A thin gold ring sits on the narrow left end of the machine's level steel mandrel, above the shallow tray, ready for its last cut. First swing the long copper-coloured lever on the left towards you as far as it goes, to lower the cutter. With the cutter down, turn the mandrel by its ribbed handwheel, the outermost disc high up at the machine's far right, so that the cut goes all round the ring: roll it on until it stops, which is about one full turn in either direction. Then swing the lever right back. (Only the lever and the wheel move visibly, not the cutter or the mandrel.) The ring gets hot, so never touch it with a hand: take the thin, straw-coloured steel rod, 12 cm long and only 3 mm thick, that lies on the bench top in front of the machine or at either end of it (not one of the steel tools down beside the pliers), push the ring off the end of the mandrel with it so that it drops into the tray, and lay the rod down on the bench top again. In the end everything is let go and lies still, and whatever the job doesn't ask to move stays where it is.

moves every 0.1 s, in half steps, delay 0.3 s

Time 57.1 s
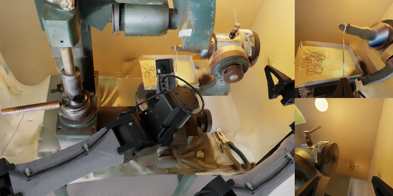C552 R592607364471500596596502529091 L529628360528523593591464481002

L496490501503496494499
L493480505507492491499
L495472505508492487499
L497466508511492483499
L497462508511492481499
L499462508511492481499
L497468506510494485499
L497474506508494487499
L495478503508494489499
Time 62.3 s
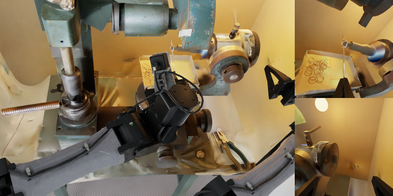C552 R592607364471500596596502529091 L526621363521514597590458487002

L486504502499490504499
L484504502499490504499
L488504500499494504499
L492504499
L496506499
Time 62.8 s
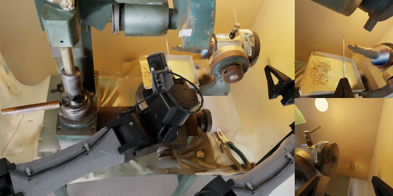C552 R592607364471500596596502529091 L524621363516513598590458491002

L496506499
L498506498
L498506500
L498506500
L498506498
L498506498
L498506498
L498506498
L498506498
L498506500
L480518483497496508499
L463528466494494511499
L440536453492492513499
L423524446492490511499
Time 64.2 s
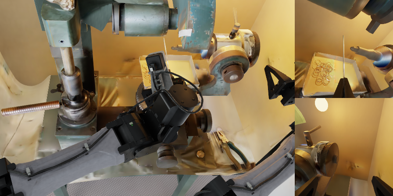C552 R592607364471500596596502529091 L523621363513513598591458493002

L413518444495490509499
L431512459497490508499
L435522462495492509499
L435532462494492511499
L424542454494492515499
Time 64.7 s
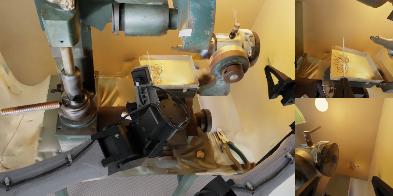C552 R592607364471500596596502529091 L512628356507517598593464499002

L437528462496494512499
L435524462497494510499
L431530463496494512499
L421542458494492515499
L436530466496494512499
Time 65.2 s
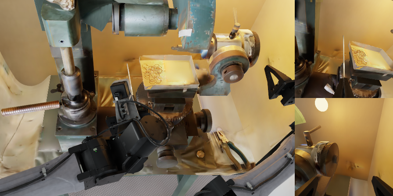C552 R592607364471500596596502529091 L500633350502520598595468504002

L436532466496494512499
L433540463496496512499
L423550460496496514499
L438536468496496512499
L440536471496496512499
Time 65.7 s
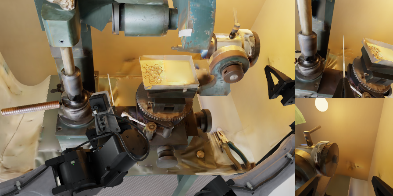C552 R592607364471500596596502529091 L488639344498521598596472508002

L438544470496496512499
L426560465496496516499
L439544473496498512499
L443544475497498510499
L443554477494498511499
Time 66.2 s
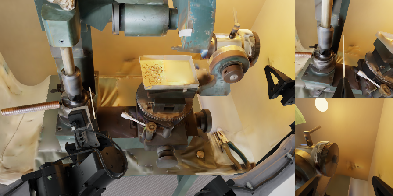C552 R592607364471500596596502529091 L477646338496523597596475510002

L433570474494498513499
L447554478494498511499
L450556482492498511499
L451562487492498511499
L444582485488498512499
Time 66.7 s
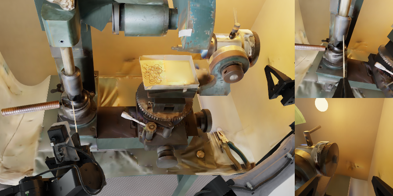C552 R592607364471500596596502529091 L465656333495524597597478511002

L455564489490498511499
L460564494487498508499
L462574500484498510499
L455592501480496511499
L472570500485500508499
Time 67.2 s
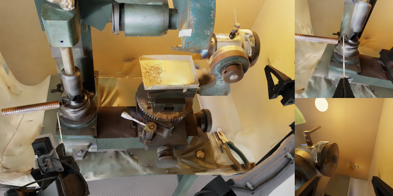C552 R592607364471500596596502529091 L456666331492526596597479514002

L479560505485500504499
L476564513483498504499
L465576517481494505499
L482556511485500504499
L490552515486502502499
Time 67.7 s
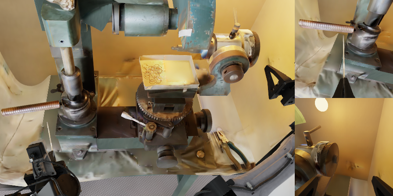C552 R592607364471500596596502529091 L446679331483533593596485523002

L485554520484502500499
L477562521482498501499
L478572525477502505499
L485572530475508502499
L490560529480510501499
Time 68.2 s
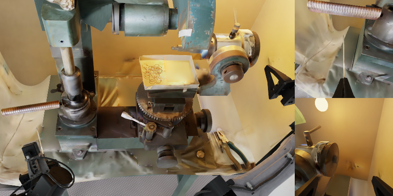C552 R592607364471500596596502529091 L437691334472542587593491535002

L499560536480520497499
L507560546481526495499
L510550542484526496499
L525548546485534494499
L534544554489540490499
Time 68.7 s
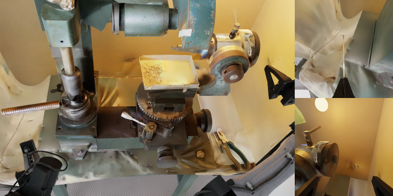C552 R592607364471500596596502529091 L429705338466555577592501540002

L538548556492542489499
L542550555494544489499
L545536547502542488499
L542522545510534489499
L533516533511526492499
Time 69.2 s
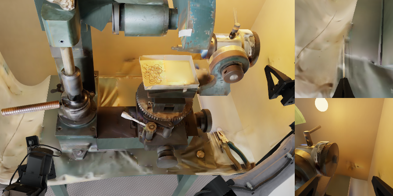C552 R592607364471500596596502529091 L428720343475569568596506529002

L527518522507520493499
L523514512505516495499
L520516501499512494499
L517516494495512495517
L518516491495510495517
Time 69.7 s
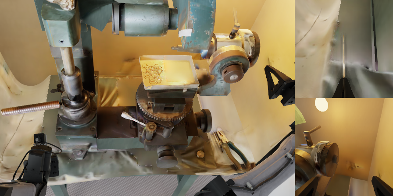C552 R592607364471500596596502529091 L431726349485568572598503518002

L516516490495510495513
L513514492495510495500
L513514492495510495500
L513514492495510495500
L513498492503510496507
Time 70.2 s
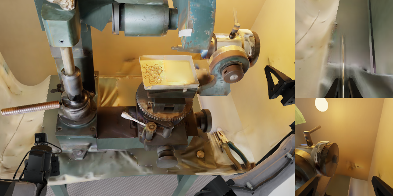C552 R592607364471500596596502529091 L431726350486567573599502517018

L513480494509510495507
L514460488519508495511
L514442488527510494508
L514456486511508496515
L514476486490506497511
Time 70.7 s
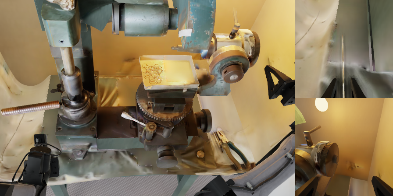C552 R592607364471500596596502529091 L431724349487565575599501516026

L512484475474506498517
L509476469468504499512
L509466455468504497515
L507470440466502497509
L508494445468504497505
